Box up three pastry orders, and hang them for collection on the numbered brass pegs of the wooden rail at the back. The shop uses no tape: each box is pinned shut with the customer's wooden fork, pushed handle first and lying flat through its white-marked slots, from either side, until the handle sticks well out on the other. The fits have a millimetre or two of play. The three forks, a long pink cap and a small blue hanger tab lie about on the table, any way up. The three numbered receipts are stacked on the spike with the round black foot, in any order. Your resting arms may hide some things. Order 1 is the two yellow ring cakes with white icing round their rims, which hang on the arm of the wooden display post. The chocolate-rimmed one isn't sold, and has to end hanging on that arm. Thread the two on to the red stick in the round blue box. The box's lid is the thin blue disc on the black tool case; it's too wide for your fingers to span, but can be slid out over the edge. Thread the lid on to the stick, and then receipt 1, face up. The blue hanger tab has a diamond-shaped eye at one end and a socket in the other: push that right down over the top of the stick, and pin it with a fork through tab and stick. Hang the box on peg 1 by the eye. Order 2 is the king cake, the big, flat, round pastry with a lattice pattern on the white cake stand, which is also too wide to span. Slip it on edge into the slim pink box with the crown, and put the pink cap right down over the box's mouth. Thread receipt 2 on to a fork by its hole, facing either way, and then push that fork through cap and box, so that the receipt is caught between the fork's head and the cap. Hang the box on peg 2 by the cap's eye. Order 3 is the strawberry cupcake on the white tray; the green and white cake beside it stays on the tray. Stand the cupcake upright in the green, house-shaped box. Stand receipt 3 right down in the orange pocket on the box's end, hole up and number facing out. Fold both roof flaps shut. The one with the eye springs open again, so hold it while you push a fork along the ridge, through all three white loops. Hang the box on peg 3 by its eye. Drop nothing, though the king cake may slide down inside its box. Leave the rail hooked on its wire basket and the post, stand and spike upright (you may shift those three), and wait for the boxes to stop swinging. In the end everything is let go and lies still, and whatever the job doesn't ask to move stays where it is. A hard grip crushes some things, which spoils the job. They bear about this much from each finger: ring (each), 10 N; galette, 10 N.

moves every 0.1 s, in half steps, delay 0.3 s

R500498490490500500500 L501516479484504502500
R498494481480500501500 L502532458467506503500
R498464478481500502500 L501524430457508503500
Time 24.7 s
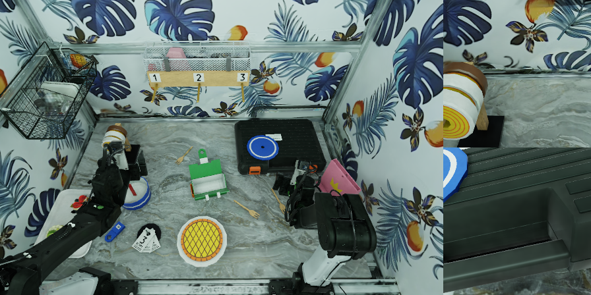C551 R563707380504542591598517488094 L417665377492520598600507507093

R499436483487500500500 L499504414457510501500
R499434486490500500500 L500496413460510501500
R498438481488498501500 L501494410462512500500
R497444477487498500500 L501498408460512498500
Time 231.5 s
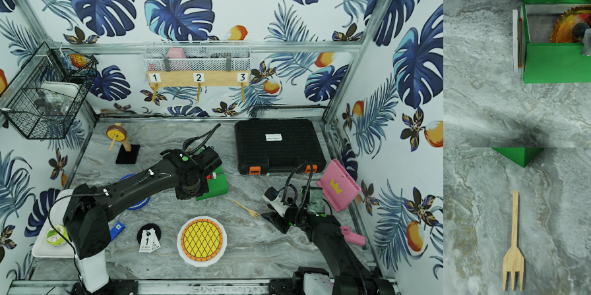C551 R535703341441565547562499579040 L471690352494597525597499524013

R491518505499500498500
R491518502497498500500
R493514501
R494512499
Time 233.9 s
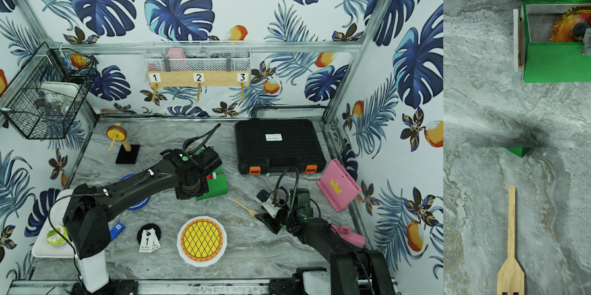C551 R530713344442566547562499579040 L471690352494597525597499524013

R489520511
R491514512501502502500
R491512512
R491510512500500500500
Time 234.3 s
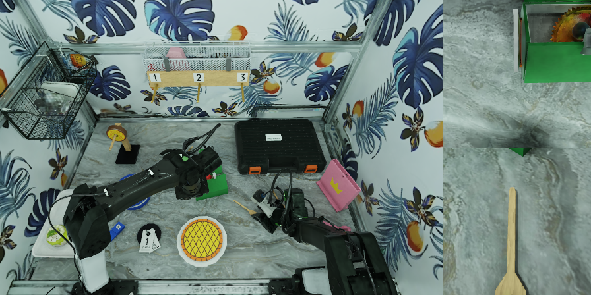C551 R527716346441566547562498579040 L471690352494597525597499524013

R493512508
R495508507
R499506506
R501508502500500500500
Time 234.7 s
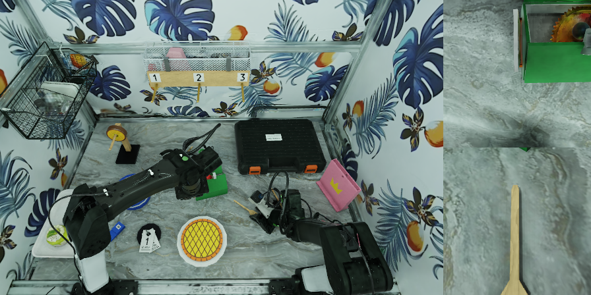C551 R526719346441566546561500579040 L471690352494597525597499524013

R500508500
R501506502
R502506499
R502506499
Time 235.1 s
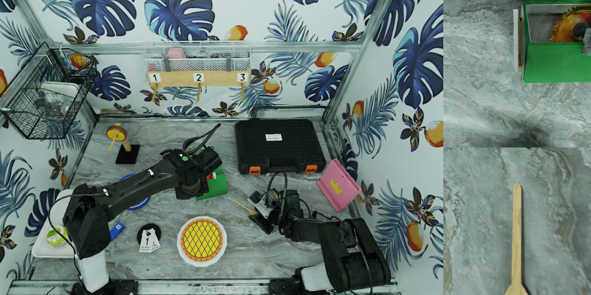C551 R525719347441566547561499579040 L471690352494597525597499524013

R502506499
R502506499
R502506499
R503506498
R503506498
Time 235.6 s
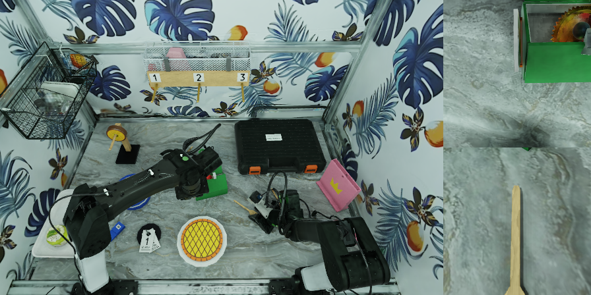C551 R525719347441566547561499579040 L471690352494597525597500524013

R503506498
R503506498
R505506496
R505504496
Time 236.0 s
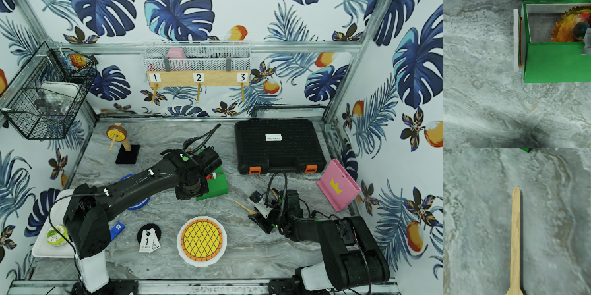C551 R525719347440565547561499579040 L471690352494597525597500524013

R502504496496502498491
R502504496496500498491
R503504498496502498482
R506504501498502497482
R503502500500502497485
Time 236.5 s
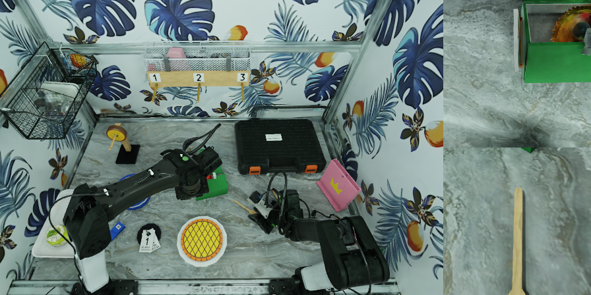C551 R525719346439565546560500580032 L471690352494597525597500524013

R504502502500502497491
R504502502502502496491
R507502502500502497491
R506502501
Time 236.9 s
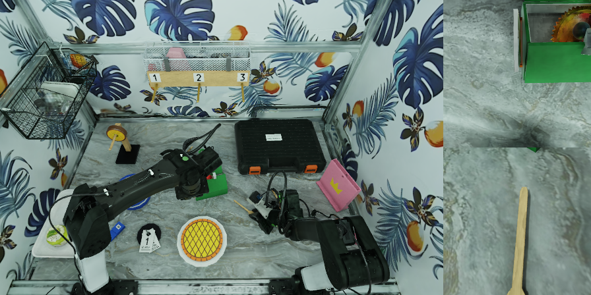C551 R524719346439565545560501580020 L471690352494597525597500524013

R506502501
R504502502
R504502502
R503502500
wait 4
R502490499 L505510522504502505536
R502478499497498500490 L508518545507504509536
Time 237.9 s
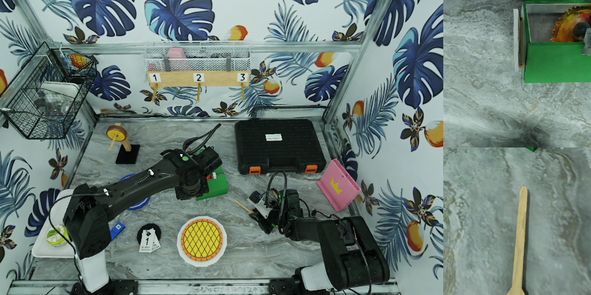C551 R525719346440566545560500580020 L471690352494597525597500524013

R498466491493496501490 L513512571513504513520
R493454485491492505490 L516502584519504511500
R489450483491490507490 L511488585519504508500
R481434495497478512490 L505476587523502507500
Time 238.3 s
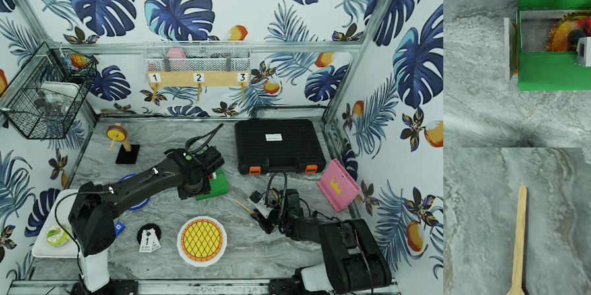C551 R527719346444569545562499579020 L473693356491596527597502523049

R471418508504468518490 L503470592525500506500
R464402519510458520490 L505468593525500506500
R460392527510452523490 L502472590523500507500
R461390531509448524490 L499476585522500505500
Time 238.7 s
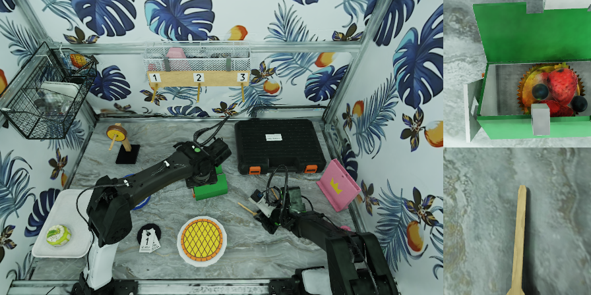C551 R529715344446575538560503580020 L478690369490592537597501523049

R465398533507450525490 L495480575519500508500
R467406539510454525490 L494486566516498508500
R469412545511458524490 L493490562515498506500
R469422542513466526490 L489496547511498507500
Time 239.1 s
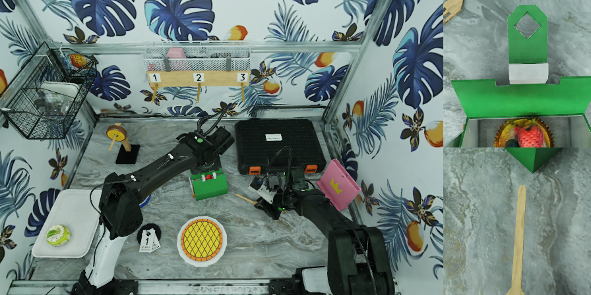C551 R528702351440575528544502590020 L480687381489588547597499523049

R470428539510466525490 L485498542508498507500
R468434530507464525490 L488498543509498505500
R468442533505456526490 L489498534507498505500
R468446533505452526490 L488500527507498505500
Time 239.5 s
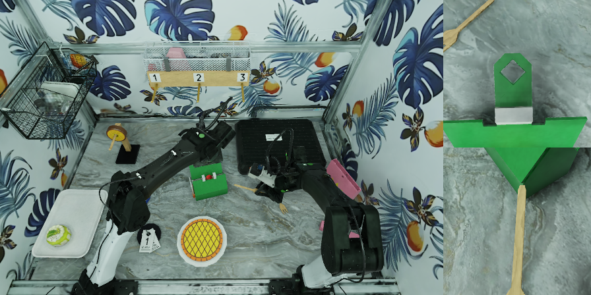C551 R528695358436574519530501595020 L481686388488585552597499524049

R471460541504446528490 L489500521
R470470546503444526490 L487500516
R471478551503450526490 L488500514
R471482544501458527490 L488500514
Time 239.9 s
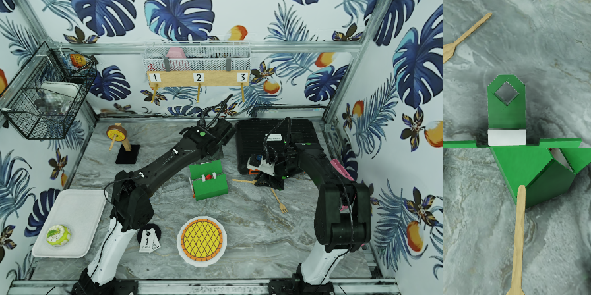C551 R527692366433574504509503600020 L481685391487583554597499524049

R472478532501468527490 L488500514
R472474520503480526490 L490500513
R472474517501486524490 L491500512
R474474518501490524490 L495502509
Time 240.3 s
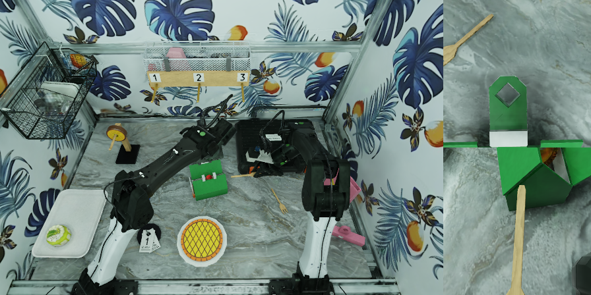C551 R527695376433573487485504599020 L481685391487583554597500524049

R474478528503492523490 L498502504
R474484525502494522490
R474480515501498520490
R474478518502500522490
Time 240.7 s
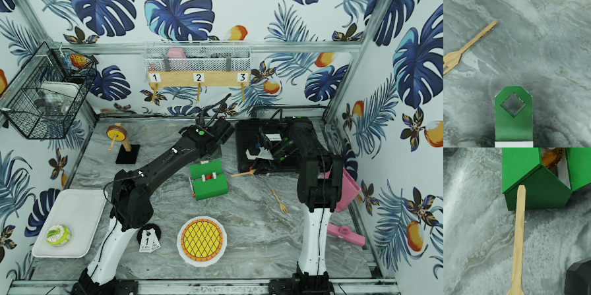C551 R527695378433572482477503597020 L480685393486583555597501525049

R474478518503502520490
R473482527505502519490
R473484524505504519490
R473482521503504520490
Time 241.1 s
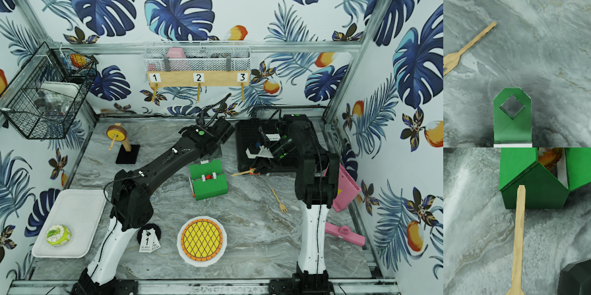C551 R527696380433571480474503597020 L480685393486582555597500525049

R474480515503504520490
R473480514503504520490
R473480514502504519490
R473480514502504519490
